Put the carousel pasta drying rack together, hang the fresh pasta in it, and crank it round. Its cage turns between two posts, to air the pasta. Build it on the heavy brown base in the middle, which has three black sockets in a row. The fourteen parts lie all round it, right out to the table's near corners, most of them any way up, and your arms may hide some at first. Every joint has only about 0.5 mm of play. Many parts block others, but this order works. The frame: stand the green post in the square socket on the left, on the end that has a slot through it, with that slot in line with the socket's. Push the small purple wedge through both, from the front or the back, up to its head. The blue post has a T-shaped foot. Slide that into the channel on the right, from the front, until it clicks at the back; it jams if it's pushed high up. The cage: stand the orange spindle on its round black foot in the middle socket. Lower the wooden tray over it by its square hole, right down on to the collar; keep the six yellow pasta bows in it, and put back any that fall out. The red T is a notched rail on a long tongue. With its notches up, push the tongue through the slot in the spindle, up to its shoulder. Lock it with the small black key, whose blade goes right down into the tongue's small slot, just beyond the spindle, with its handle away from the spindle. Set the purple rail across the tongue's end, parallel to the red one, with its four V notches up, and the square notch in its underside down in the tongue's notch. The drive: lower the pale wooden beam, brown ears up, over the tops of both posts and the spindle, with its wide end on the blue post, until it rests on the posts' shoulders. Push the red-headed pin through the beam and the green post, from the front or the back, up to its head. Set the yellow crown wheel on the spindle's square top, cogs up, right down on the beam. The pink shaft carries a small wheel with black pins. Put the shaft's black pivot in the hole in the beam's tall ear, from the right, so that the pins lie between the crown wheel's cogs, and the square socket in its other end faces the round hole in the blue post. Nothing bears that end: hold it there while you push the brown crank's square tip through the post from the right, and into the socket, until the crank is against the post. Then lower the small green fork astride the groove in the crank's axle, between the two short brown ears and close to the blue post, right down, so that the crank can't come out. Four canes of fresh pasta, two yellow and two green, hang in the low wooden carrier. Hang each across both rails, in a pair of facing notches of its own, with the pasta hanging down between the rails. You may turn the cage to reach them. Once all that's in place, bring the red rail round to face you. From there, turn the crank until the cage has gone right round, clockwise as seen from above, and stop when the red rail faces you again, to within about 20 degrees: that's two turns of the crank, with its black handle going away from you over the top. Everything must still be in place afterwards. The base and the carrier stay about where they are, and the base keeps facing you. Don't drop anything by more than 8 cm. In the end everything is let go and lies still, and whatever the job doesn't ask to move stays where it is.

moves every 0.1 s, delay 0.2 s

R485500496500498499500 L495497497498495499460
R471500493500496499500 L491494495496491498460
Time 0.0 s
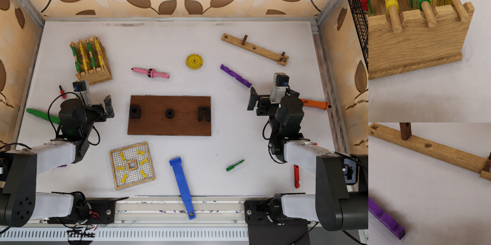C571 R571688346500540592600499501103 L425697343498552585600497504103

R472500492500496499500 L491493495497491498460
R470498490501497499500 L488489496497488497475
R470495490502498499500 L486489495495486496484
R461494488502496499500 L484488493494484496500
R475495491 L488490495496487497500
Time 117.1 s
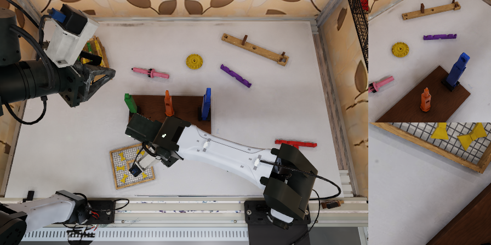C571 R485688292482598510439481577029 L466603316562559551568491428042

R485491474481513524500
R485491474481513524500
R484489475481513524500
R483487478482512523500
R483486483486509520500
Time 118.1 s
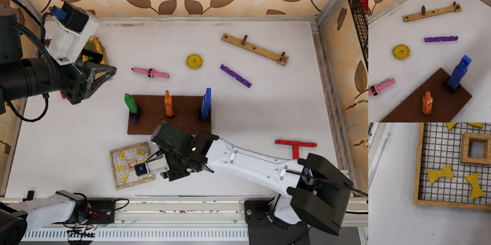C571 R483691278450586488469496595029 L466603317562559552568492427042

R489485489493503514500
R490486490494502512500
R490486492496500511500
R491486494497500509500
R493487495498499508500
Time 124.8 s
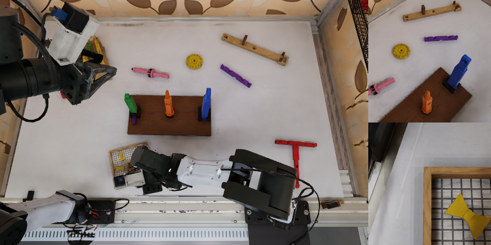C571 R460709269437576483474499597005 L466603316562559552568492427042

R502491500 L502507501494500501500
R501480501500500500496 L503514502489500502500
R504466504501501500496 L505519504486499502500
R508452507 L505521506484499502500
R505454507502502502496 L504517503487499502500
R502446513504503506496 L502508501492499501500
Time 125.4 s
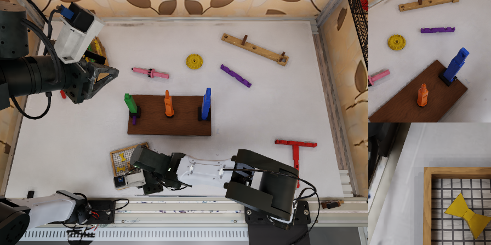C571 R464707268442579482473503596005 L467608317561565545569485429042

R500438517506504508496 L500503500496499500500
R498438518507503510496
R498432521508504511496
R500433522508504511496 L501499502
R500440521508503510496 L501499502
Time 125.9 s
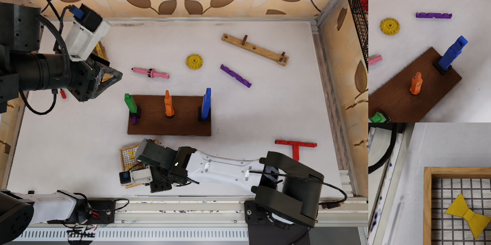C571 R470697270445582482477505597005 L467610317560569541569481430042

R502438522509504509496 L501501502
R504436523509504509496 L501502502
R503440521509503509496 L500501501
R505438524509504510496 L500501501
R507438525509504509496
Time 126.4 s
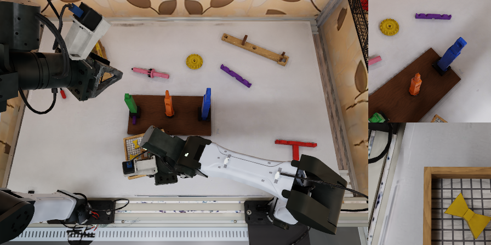C571 R476684275445582486481504598005 L468610317560569541569481431042

R506443523509504509496
R507440525509504509496
R510440526509505509496
R508443525509504509496
R509442527509505509496
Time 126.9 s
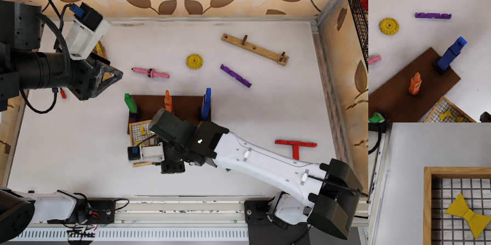C571 R481672282445583490487503599005 L468610317560569541569481431042

R510442528509505509496
R509447526508505509496
R509448530508506510496
R509450532507506510496
R506453529507505510496
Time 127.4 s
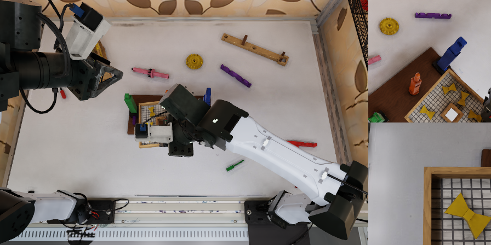C571 R487661292445583496496502600005 L468610317560569541569481431042

R501460536506508510496
R498471540504509509496
R495477535504508508496
R489484537503509509496
R484487533503510509496
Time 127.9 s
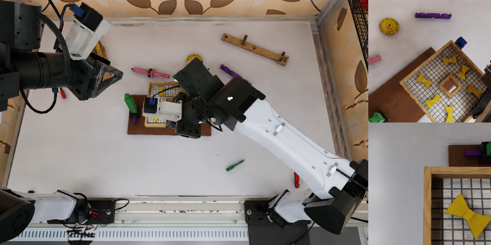C571 R491655305443582502507502600005 L468610317560569541569481431042

R481486531504509510496
R480486529506508511496
R481483527507507512496
R481482525508506512496
R483482521508505510496
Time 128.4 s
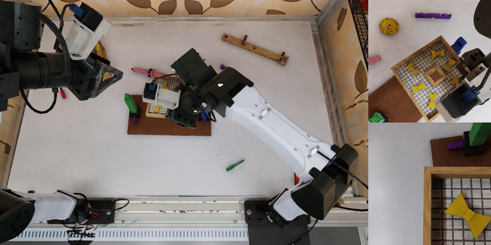C571 R489660311443582503516508598005 L468610317560569541569481431042

R485486517507503509496
R487487514507503509496
R488489513508502509496
R488489512508502508496
R490491510507502507496
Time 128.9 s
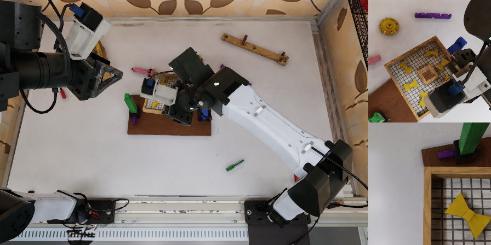C571 R486662314441581505519508598005 L468610317560569541569481431042

R493493508506502506496
R495493508505502505496
R496492507505502504496
R494485509506502506496
R493482510507502506496
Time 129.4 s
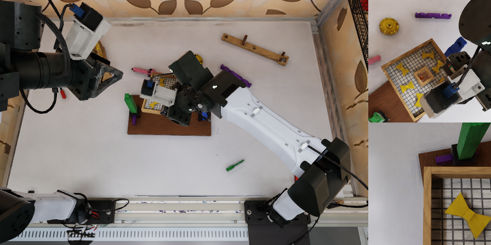C571 R486665314441580505519508598005 L468610317560569541569481431042

R493482510507502506496
R492481510507502507496
R493482511508502506496
R494483509507501506496
R496485507506501504496
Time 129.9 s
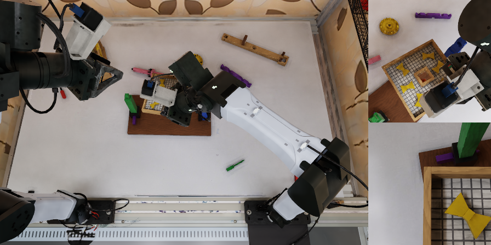C571 R485665315439579506520508598005 L468610317560569541569481431042

R498487504504500503496
R499490502503500502496
R500493501
R500495501
R500497500
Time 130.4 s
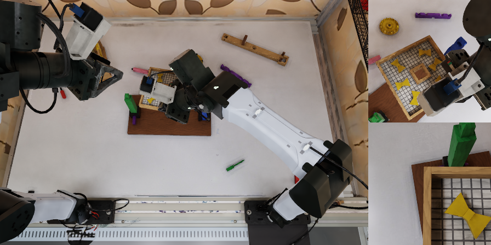C571 R484662317437577510520504598005 L468610317560569541569481431042

hold
hold
hold
hold
hold
hold
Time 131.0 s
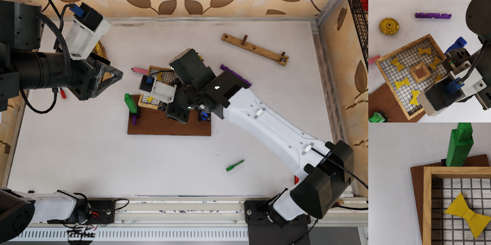C571 R484661317436576510520503598005 L468610317560569541569481431042

hold
R503501500500499500496
R506501500501498501496
R507502497501495502496
R509503495501493503496
R506507494500493502496
R504509493500493502496
R502509493500494502496
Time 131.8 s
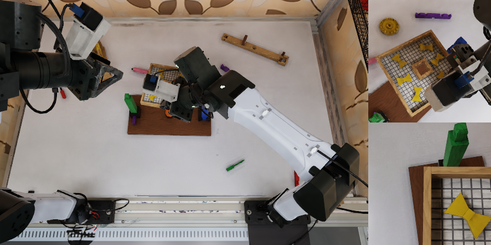C571 R487659317435575511518501598005 L468610317560569541569481431042

R502508494499495502496
R501506495499496502496
R499505496499497502496
R499506496499497501496
R500506496499497501496
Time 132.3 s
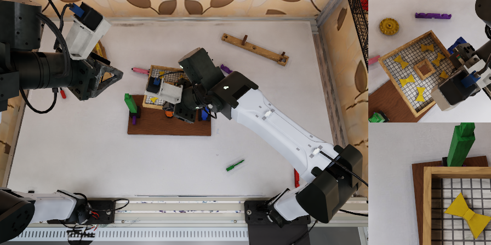C571 R487660316434574509514501599005 L468610317560569541569481431042

R500507496498497501496
R500506497
R500503498
R499502499
hold
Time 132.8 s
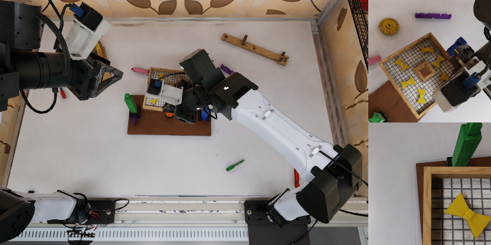C571 R487661315433574507512502599005 L468610317560569541569481431042

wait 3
R499504499
R499507498
R498512498
R498514498500499500496
R498513500
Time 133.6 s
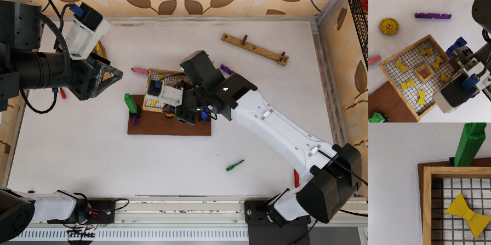C571 R487663315433574506512503599005 L468610317560569541569481431042

R497513500
R497513501
R497514501
R497515501
R496514501
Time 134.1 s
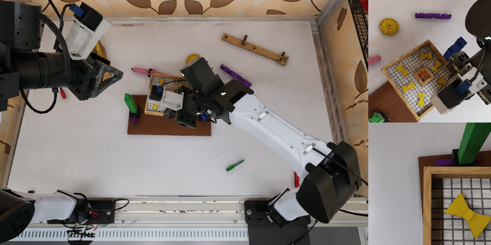C571 R488669314433574505511503599005 L468610317560569541569481431042

R496511501
R496510501501500499496
R496511501
R497514500
R497514499
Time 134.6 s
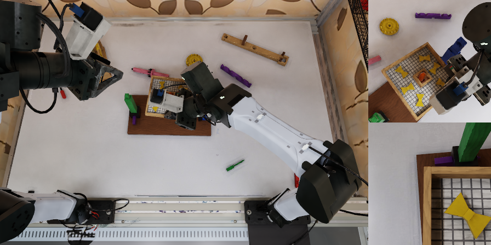C571 R487672315432573506511502599005 L468610317560569541569481431042

R497515499
R497514500
R497513500
R497512500
R497511500
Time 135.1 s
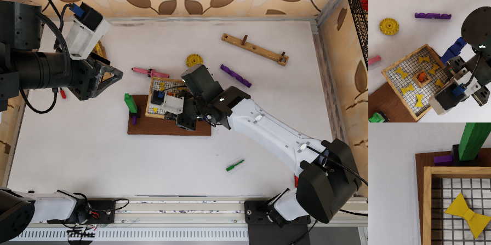C571 R488674315432573507511501599005 L468610317560569541569481431042

R497511499
R498511499
R498511499
R499510500
R500507500
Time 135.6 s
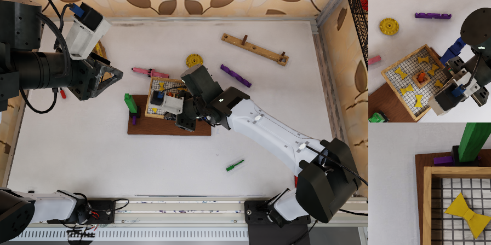C571 R487675314432573506511501599005 L468610317560569541569481431042

R500503501
hold
hold
hold
R502502500
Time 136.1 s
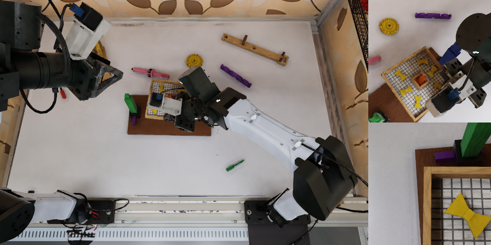C571 R487677315433574506511501599005 L468610317560569541569481431042

R503503501
R503509501
R503514501
R501519500
R499522500
R498522501
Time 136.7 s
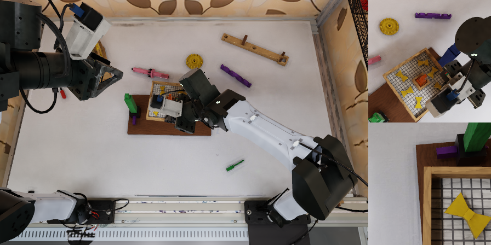C571 R488681314434575506511502599005 L468610317560569541569481431042

R498523501
R499524501
R499524500
R499524500
R499522500
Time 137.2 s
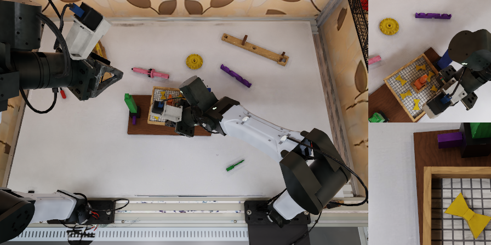C571 R487690314433574506511501599005 L468610317560569541569481431042

R500517500
R500514500
R501512499
R501512499
R501510499
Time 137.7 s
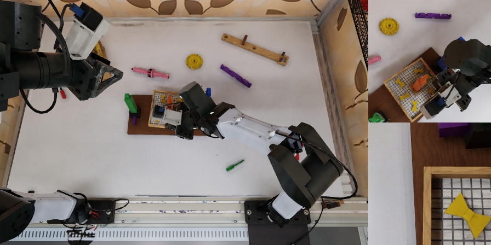C571 R487696314433574507511501599005 L468610317560569541569481431042

R501511498
R502512498
R502510498
R503509497
R503508497
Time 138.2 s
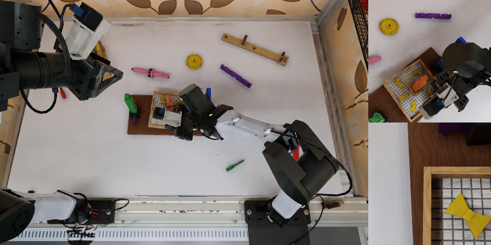C571 R486699314433573507511500599005 L468610317560569541569481431042

R503507497
R503506497497500499496
R503505497497500499496
R503505497497500499496
R503504497497500499496
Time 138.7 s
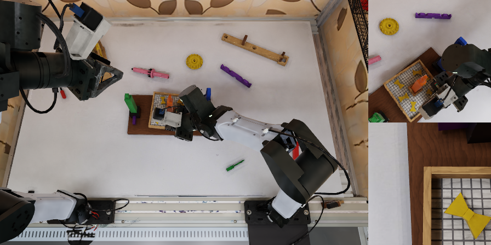C571 R486700314432573507511500599005 L468610317560569541569481431042

R503504497497500499496
R503503496
R503503497
R503503496
R502503496
R502503496
R502503496
R502503496
R501502496
R501502497
R502502498
R502502498
R502502498
R501502498
R502502498
R502502498
R502502498
R502502498
R502502498
R501502498499501499514 L497513496504501500500
R501502498499501499512 L495526492507502499500
R501502499499500499509 L493534488511503499500
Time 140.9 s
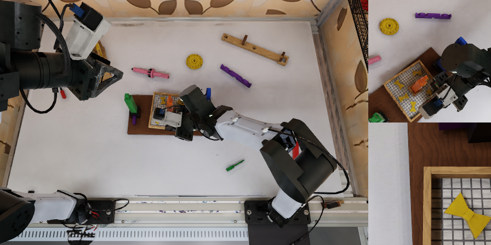C571 R486700314432573506511501599006 L468611317560569541569481431042

R497497503503500501500 L494526490518505497500
R497497503503499502500 L496521495521505496500
R495490504504499502500 L497522498522505496500
R494483505504499502500 L498523499521505497500
R493477505504499502500 L497525498521506497500
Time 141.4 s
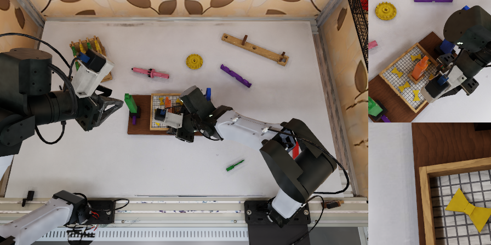C571 R487702313434575505512504599016 L464631309562565544567487427042

R493477505504499502500 L499511502517504497500
R492469506505499503500 L498511501517504497500
R491460506506499504500 L499514499518505497500
R489452506506499504500 L496528494517505498500
R489455505506498505500 L498516496514504499500
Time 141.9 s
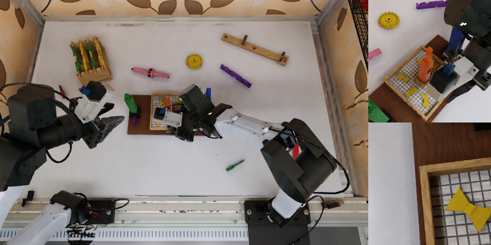C571 R488700313436576503512506599016 L462643306565556551563497423042

R488453503505499505500 L498513497515504499500
R487451505505501505500 L498515497517505498500
R486448509506503506500 L496525494515505499500
R486444509504508506500 L495529492514505499500
R488444506501513504500 L497522492517506498500
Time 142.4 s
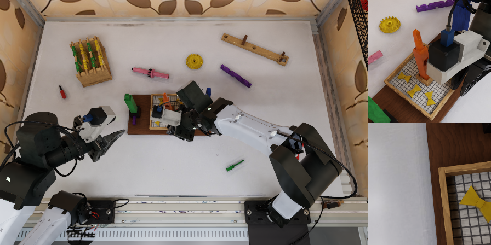C571 R487693310438579499513512599016 L460657301568548556560507421042

R490447504498517502500 L498518493516505498500
R492449505497520500500 L499515494513505499500
R496453506496523499500 L500504498511504499500
R499455507495524499500 L500498500509503499500
R502457507495525499500 L501495501506502500500
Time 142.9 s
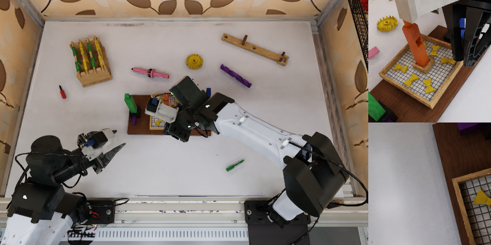C571 R486682307443582498530523592016 L458667297571539559557517420042

R503457508496525499500 L501495501505502500500
R505458509497525500500 L501496501503501500500
R506459509497526500500 L501497501
R508460511498526500500 L500498501
R509461512498526500500
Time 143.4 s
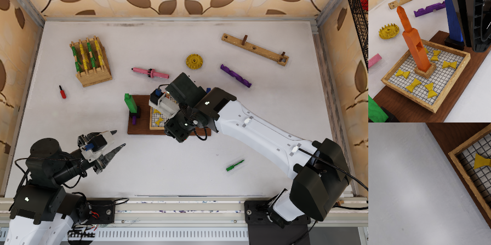C571 R490677304452588498558533574016 L458666297572536559556520420042

R511462513499526500500
R513464514500526500500
R516466515500527500500
R517467516501527501500
R519468518501528501500
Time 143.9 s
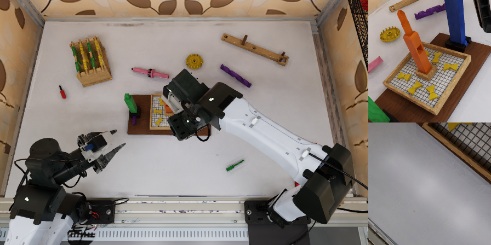C571 R496672302461592498580535548016 L458666298572535559556521420042

R520469519502528500500
R521470519502527500500
R522472518503527500500
R525474518503527500500
R526475518504527499500
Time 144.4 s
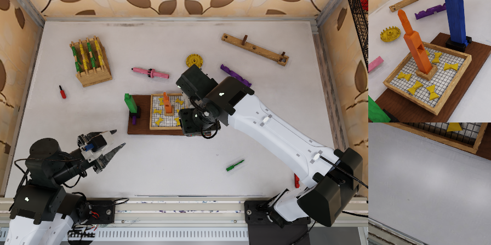C571 R506670303468595497594532515016 L458666298572535560556521420042

R528478519504527499500
R529481518504527498500
R532484518504527497500
R534487516504527497500
R536490515504527496500
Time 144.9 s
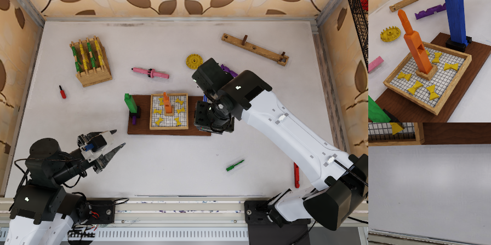C571 R517668304475597498595525481016 L458666298572535560556521420042

R537492515504527496500
R538493515505527495500
R539495515505526495500
R541496515506526494500
R543496515506526494500
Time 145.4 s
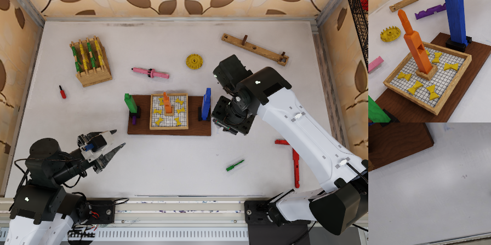C571 R531670305482598497585514449016 L458666298572535560556521420042

R544497514507526493500
R545498513507525492500
R546500513507525492500
R547501513507525491500
R549503512508525490500
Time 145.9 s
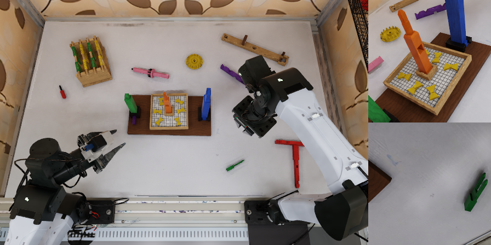C571 R547673305489599496563504423016 L458666298572535560556521420042

R549503511508524490500
R537499513509517492500
R537499515510516491500
R540501515510517490500
R535500514510514491500
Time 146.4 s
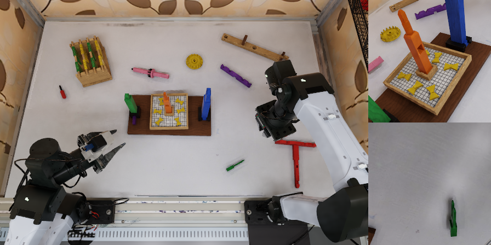C571 R562678304495600493538495408016 L458666298572535560556521420042

R540501514510516490500
R543501514511516489500
R539500513511514489500
R542501513510514488500
R541501513511514488500
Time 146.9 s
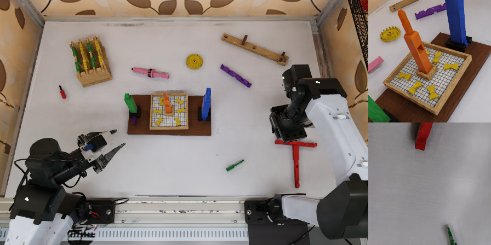C571 R574682302499600490515491402016 L458666298572535560556521420042

R540501513510513488500
R538500512510512488500
R533498514510509488500
R531498514509508488500
R529497513509506489500
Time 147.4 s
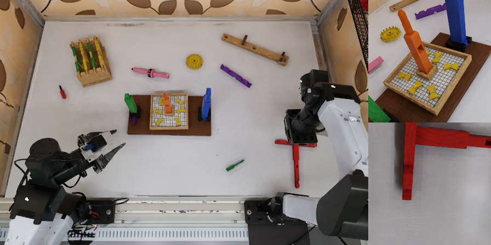C571 R584686301503599490498490400016 L458666298572535560556521420042

R526496513509505489500
R522496513508503490500
R522495513508503490500
R522495513508503490500
R524496512507504490500
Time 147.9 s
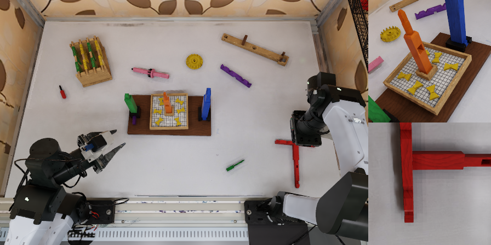C571 R588687301505599491491491401016 L458666298572535560556521420042

R523496511507503490500
R521495512507502491500
R518495512507501491500
R516494513507500491500
R516494512506500491500
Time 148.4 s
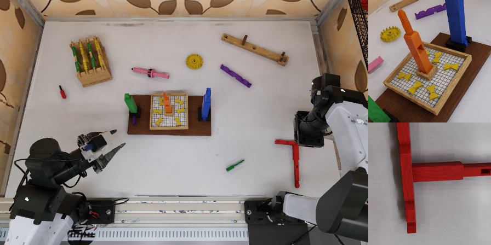C571 R590688301506599491487492401016 L458666298572535560556521420042

R516494512506500491500
R515494512506500492500
R514494511506500493500
R510494509505500494500
R506494507504499496500
